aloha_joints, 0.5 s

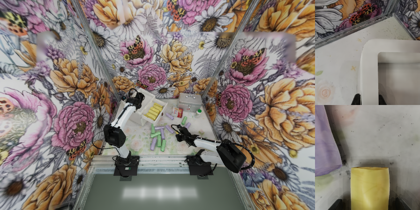R joints 36 71 18 -4 8 13, 223 -174 14, 52 19 -83, 35 -94 1, 62. L joints -17 98 97 -69 -44 -71, 388 309 263, 44 59 -68, 86 -50 12, 17. Camera -128 55 901, 65 -1 -76, -1 -100 1
[-0.297, 1.705, 1.688, -1.205, -0.774, -1.237, 0.18, 0.629, 1.237, 0.306, -0.074, 0.148, 0.229, 0.66]

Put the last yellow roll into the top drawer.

[-0.297, 1.705, 1.688, -1.205, -0.774, -1.237, 0.03, 0.627, 1.244, 0.302, -0.048, 0.145, 0.227, 0.10]
